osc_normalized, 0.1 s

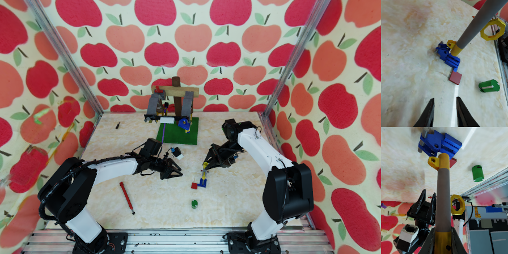R 257 -124 167, -21 67 -72, -96 -30 0, 19. L 268 1 78, -3 -81 -58, -92 -20 33, 29. Camera -59 -56 798, 65 0 -76, 0 -100 0

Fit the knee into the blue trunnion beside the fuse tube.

[-0.001, 0.000, -0.004, 0.000, 0.000, 0.000, 1.00, 0.000, 0.000, 0.000, 0.000, 0.000, 0.000, 0.40]
